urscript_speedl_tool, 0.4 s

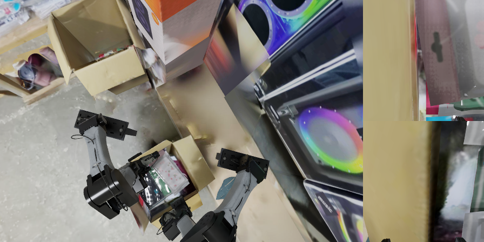R 39 1047 -315, -5 100 -2, -51 -1 86, 53. L -144 1044 -97, 21 97 11, 53 -2 -85, 54. Camera 1279, 4 99 11, 100 -4 0

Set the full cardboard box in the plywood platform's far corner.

speedl(in_tool([-0.003, -0.001, 0.027, 0.00, 0.00, 0.00]), a=5) # right
rq_move(111) # right
speedl(in_tool([-0.007, -0.001, 0.026, 0.01, 0.01, 0.01]), a=5) # left
rq_move(109) # left
